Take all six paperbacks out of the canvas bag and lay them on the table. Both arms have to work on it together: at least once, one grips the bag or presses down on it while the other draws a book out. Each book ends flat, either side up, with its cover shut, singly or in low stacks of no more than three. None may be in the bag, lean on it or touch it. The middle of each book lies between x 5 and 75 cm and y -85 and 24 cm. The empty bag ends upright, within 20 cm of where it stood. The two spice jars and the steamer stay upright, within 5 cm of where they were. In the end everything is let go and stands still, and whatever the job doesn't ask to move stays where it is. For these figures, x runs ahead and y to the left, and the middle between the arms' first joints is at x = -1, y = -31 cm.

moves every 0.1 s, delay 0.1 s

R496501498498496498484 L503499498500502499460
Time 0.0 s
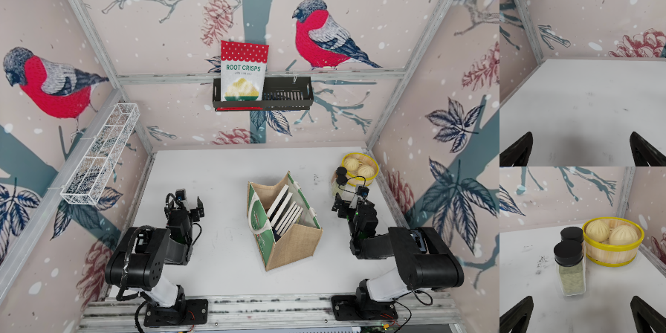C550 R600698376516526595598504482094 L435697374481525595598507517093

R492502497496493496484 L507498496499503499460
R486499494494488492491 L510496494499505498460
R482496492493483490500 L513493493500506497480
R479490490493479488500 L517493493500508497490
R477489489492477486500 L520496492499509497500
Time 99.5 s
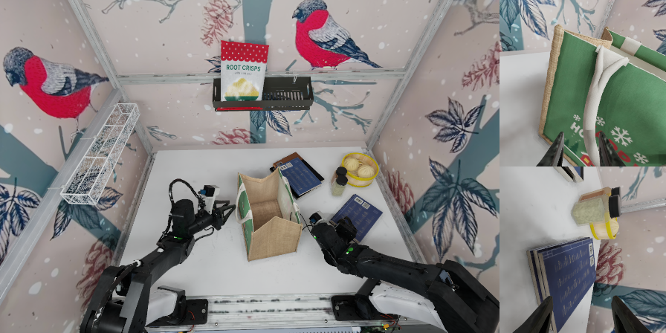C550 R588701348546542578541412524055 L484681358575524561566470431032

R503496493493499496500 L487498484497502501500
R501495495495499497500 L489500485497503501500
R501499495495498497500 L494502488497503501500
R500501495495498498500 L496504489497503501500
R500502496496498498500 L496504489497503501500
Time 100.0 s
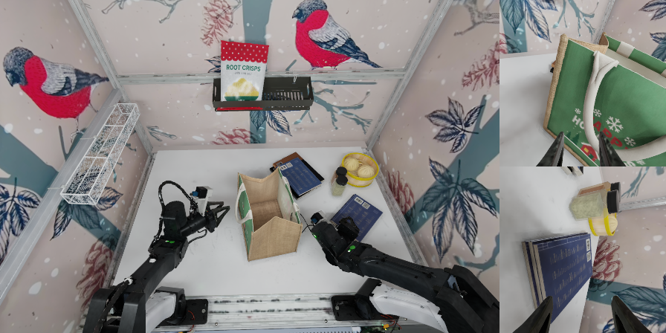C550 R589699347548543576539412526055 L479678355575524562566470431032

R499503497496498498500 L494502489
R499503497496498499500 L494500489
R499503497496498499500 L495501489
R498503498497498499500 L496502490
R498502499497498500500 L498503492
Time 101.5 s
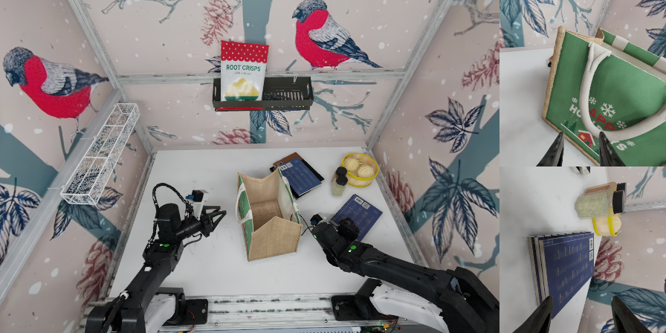C550 R589699346547546575537412530056 L476678351576526559565469430032

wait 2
R509496503
R517491507501499500500
R523488509
R521491509500497499500
R515498507498495497500
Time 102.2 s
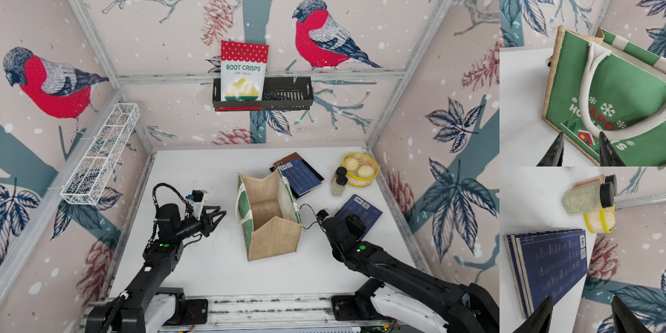C550 R595695348548545575539412527056 L476678351576526559565469430032

R511501506497494497500
R506503503498494498500
R505502503499495500500
R504502503499496500500
R506503503499497500500
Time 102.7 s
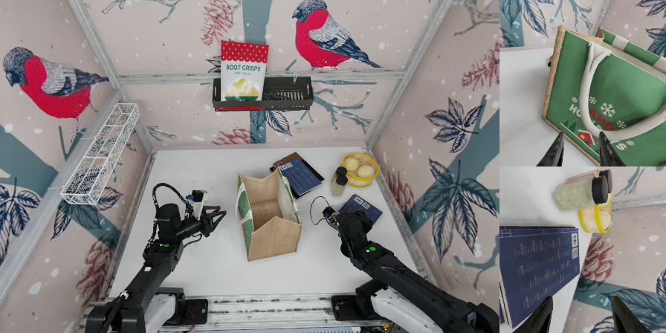C550 R600693350547545576536412530056 L476678351576526559565469430032

R505502503500497500500
R505501503501497501500
R505501502501497501500
R503502501
R500504500
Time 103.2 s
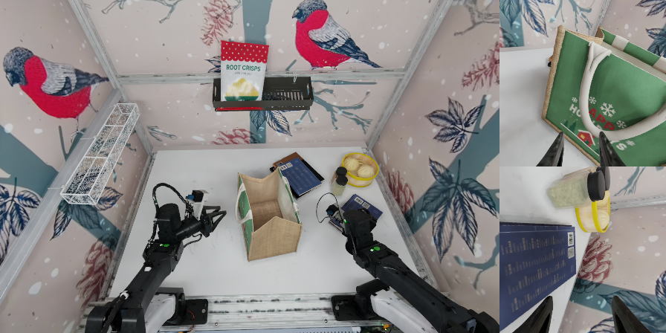C550 R602692351546545576536412531056 L476678351576526559565469430032

R498505500
R499505499
R499505499
R500505499
R500504499
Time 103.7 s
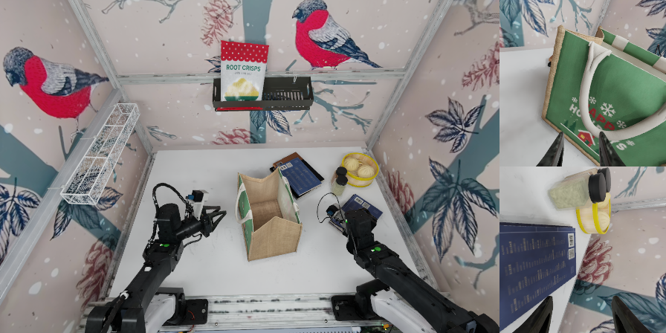C550 R602692351545546577535412532056 L476678351576526559565469430032

hold
hold
hold
hold
hold
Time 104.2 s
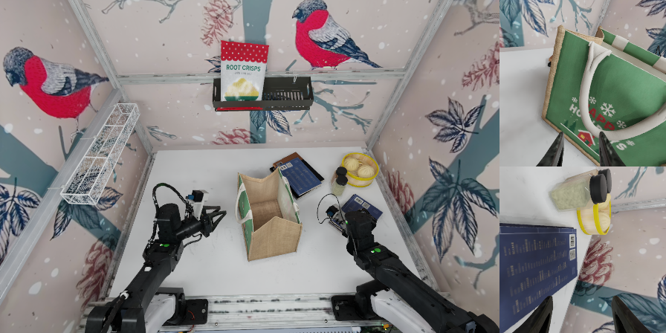C550 R602693351544545577536412531056 L476678351576526559565469430032

hold
hold
hold
hold
hold
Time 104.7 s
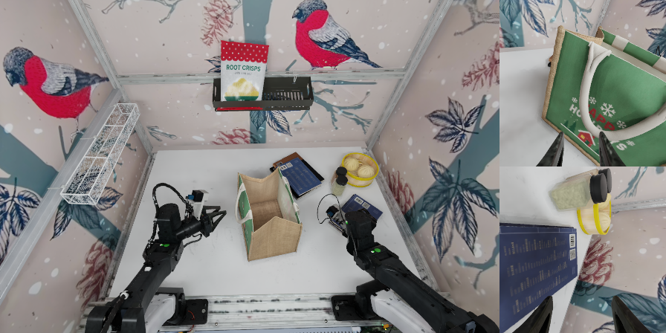C550 R602693351544546577536412531056 L476678351576526559565469430032

hold
hold
hold
hold
hold
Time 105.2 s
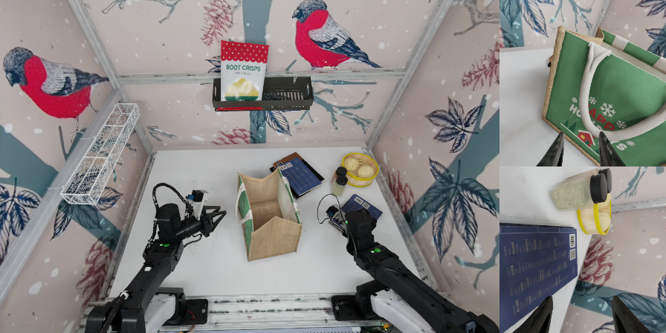C550 R602693351544546577536412531056 L476678351576526559565469430032

hold
hold
hold
hold
hold
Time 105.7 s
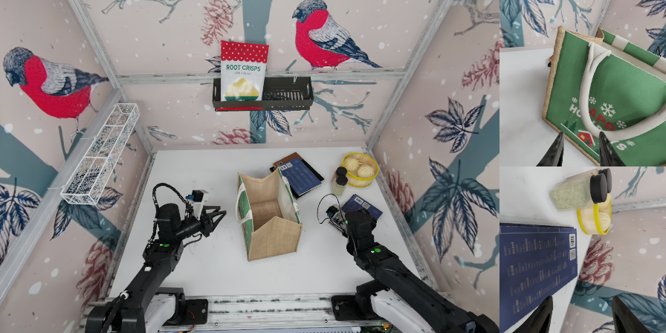C550 R602693351544546577536412531056 L476678351576526559565469430032

done
